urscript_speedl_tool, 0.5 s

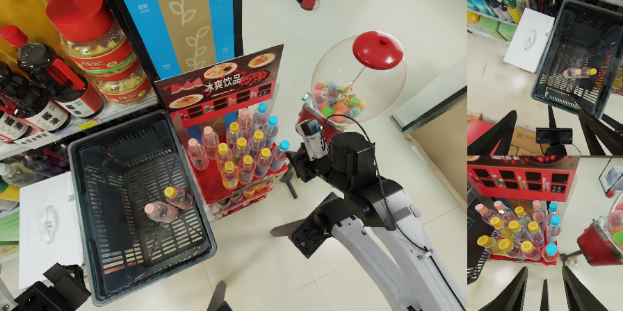R 171 548 230, -39 64 66, 87 1 50, 51. L -298 406 -81, -30 90 32, 73 0 68, 92. Camera 830, 0 93 36, 100 0 0

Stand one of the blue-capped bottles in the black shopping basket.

speedl(in_tool([-0.048, 0.013, 0.039, -0.08, 0.11, 0.06]), a=5) # right
rq_move(116) # right
speedl(in_tool([0.000, 0.000, 0.000, 0.00, 0.00, 0.00]), a=5) # left
rq_move(0) # left
